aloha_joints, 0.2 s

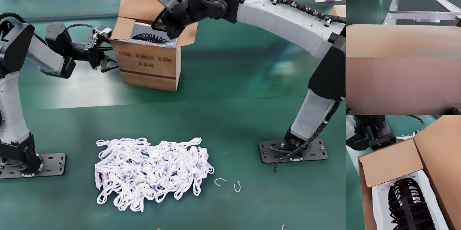R joints 48 100 96 -38 -15 -1, 292 -4 266, 28 71 -64, 86 -48 -16, 0. L joints -16 126 51 73 85 -90, 323 132 111, -19 -98 0, 2 -1 100, 85. Camera -235 -30 809, 43 -1 -90, -6 -100 -2
[-0.282, 2.191, 0.889, 1.282, 1.479, -1.566, 0.91, 0.844, 1.742, 1.673, -0.658, -0.267, -0.021, 0.00]

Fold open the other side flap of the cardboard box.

[-0.282, 2.191, 0.889, 1.282, 1.479, -1.566, 0.92, 0.881, 1.792, 1.743, -0.683, -0.187, -0.069, 0.00]
